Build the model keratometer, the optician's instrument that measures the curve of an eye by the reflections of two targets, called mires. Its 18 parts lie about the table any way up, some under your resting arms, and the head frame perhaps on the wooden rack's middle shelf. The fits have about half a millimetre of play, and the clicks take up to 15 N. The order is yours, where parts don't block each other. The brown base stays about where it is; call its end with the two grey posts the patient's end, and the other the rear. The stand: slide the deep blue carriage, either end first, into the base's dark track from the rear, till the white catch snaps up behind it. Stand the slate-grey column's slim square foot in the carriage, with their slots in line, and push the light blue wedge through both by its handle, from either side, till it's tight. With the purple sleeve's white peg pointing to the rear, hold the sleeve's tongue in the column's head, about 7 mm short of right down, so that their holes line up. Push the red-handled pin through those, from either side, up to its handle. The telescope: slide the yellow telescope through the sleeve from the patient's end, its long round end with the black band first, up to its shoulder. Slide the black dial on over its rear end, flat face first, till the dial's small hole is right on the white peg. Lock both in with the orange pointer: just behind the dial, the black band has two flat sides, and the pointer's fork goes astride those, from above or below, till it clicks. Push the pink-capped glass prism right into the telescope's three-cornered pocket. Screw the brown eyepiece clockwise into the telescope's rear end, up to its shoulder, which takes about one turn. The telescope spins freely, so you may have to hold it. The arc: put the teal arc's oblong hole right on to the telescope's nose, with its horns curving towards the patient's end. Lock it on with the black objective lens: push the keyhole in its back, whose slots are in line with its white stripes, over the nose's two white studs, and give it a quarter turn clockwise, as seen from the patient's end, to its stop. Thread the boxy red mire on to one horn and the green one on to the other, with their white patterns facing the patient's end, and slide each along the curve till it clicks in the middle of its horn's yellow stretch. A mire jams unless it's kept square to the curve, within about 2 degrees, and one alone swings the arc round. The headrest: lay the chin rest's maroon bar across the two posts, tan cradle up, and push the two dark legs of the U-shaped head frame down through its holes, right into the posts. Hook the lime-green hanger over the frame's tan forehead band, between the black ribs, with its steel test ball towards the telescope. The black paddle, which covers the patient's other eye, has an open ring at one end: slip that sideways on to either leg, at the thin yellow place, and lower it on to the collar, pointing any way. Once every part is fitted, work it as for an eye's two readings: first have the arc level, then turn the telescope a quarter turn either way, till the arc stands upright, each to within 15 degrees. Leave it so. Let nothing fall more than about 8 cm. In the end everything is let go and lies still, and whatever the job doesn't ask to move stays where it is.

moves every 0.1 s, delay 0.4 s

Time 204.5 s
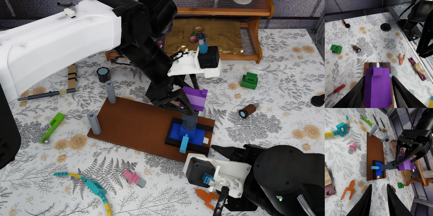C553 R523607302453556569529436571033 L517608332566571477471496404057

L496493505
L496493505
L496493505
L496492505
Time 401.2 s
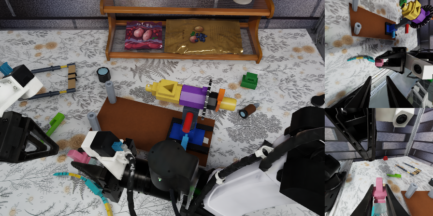C553 R460611304405506531531497595026 L453599300556581516582449474034

R500502493
R500502494
R500502496
R500502498
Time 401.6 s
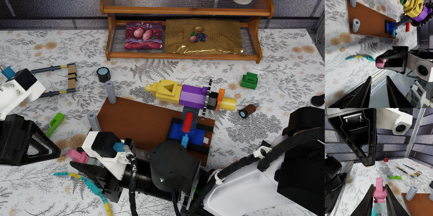C553 R460609303405503530530496595026 L453600299557581514581448475034

hold
hold
hold
hold
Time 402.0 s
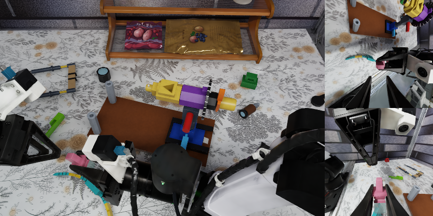C553 R460610302404503528528496596026 L453600299557581514581448475034

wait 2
L507506506503498499500
L513511510506497499500
L513511512507497499500
L511507514508496499500
L509505515508496500500
